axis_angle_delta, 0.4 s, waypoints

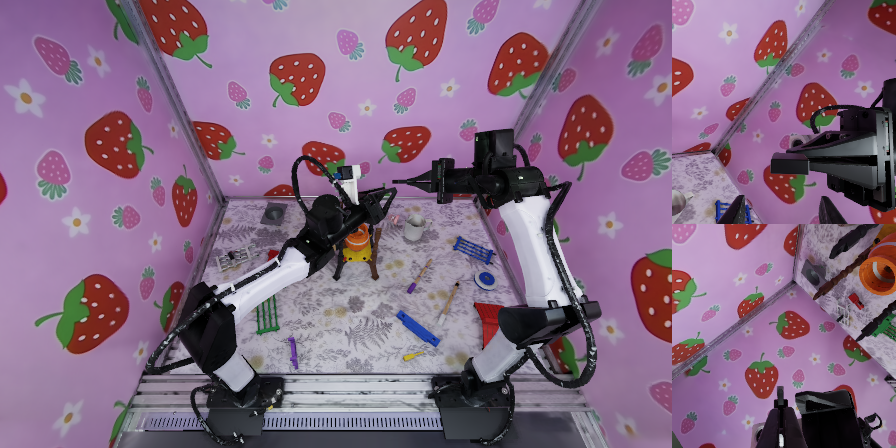R 391 -134 428, 50 75 -44, -65 -1 -76, 3. L 365 -67 416, 59 -79 16, -69 -39 61, 44. Camera -124 55 882, 64 0 -77, 0 -100 -1

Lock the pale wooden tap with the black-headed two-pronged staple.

right position: 0.0 0.0 0.0; rotation: -0.49 0.70 -0.52 0.1; gripper: 0.0
left position: 1.4 -1.9 1.1; rotation: -0.62 -0.17 -0.77 2.2; gripper: 4.4
